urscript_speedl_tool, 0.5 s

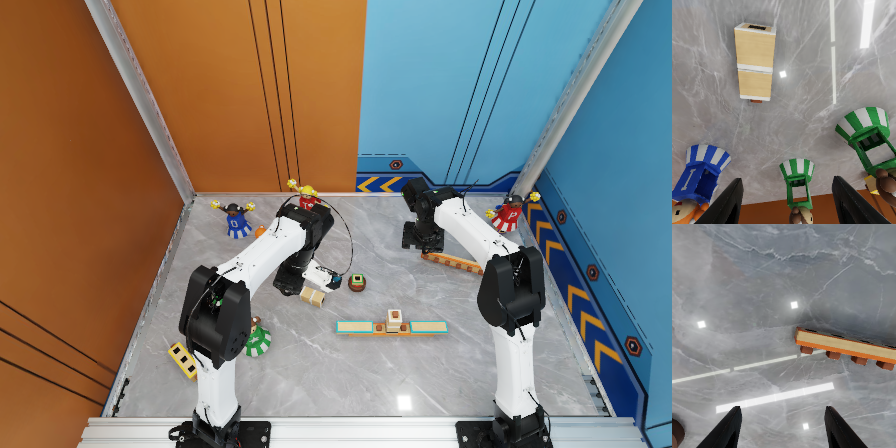R 239 786 574, 10 97 21, 98 -6 -19, 61. L -114 762 449, -24 97 4, -25 -2 -97, 64. Camera 883, 0 77 64, 100 0 0

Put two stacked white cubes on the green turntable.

speedl(in_tool([0.032, 0.111, 0.009, -0.05, -0.03, 0.10]), a=5) # right
rq_move(87) # right
speedl(in_tool([0.085, -0.027, 0.024, 0.10, -0.13, 0.18]), a=5) # left
rq_move(82) # left
